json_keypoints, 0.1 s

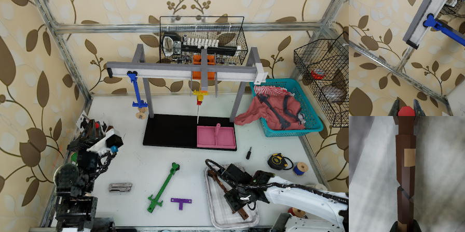R 136 -165 29, 13 10 -99, 52 -86 -1, 14. L 258 302 380, 98 -1 21, 18 -49 -85, 14. Camera -115 49 881, 62 2 -78, 0 -100 -2
{"right": {"points": [120.1, -176.5, 147.1, 127.5, -150.4, 29.0, 145.0, -179.4, 28.5]}, "left": {"points": [140.3, 302.8, 355.6, 260.7, 293.8, 365.9, 254.7, 310.4, 394.9]}}

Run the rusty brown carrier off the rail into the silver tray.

{"right": {"points": [119.0, -176.7, 144.7, 127.5, -158.9, 25.9, 138.0, -176.0, 25.8]}, "left": {"points": [140.3, 302.8, 355.7, 259.5, 297.1, 372.0, 256.0, 306.9, 389.0]}}
